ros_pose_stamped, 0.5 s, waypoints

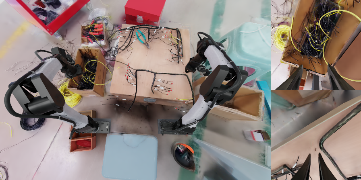R 401 -377 339, -2 -2 -100, -81 59 1, 16. L 364 419 330, 18 8 -98, 37 -93 0, 54. Camera 54 -1 1011, 28 0 -96, 1 -100 0
right_pose: {position: {x: 0.4010, y: -0.3769, z: 0.3390}, orientation: {x: 0.455, y: -0.891, z: 0.003, w: 0.015}}
right_gripper: {position: 0.0159}
left_pose: {position: {x: 0.3636, y: 0.4187, z: 0.3305}, orientation: {x: -0.977, y: -0.189, z: -0.097, w: 0.020}}
left_gripper: {position: 0.0543}

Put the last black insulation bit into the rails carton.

right_pose: {position: {x: 0.4046, y: -0.3655, z: 0.3362}, orientation: {x: 0.456, y: -0.890, z: -0.007, w: 0.004}}
right_gripper: {position: 0.0149}
left_pose: {position: {x: 0.3644, y: 0.4191, z: 0.3308}, orientation: {x: -0.977, y: -0.188, z: -0.095, w: 0.020}}
left_gripper: {position: 0.0553}
